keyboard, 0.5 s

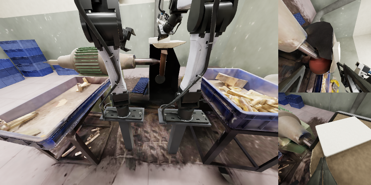R 141 28 743, -35 58 74, 91 1 42, 0. L -54 38 726, 56 34 76, 41 -91 10, 92. Camera 703, -3 54 84, 100 6 0

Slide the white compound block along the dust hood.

R> f1 w1
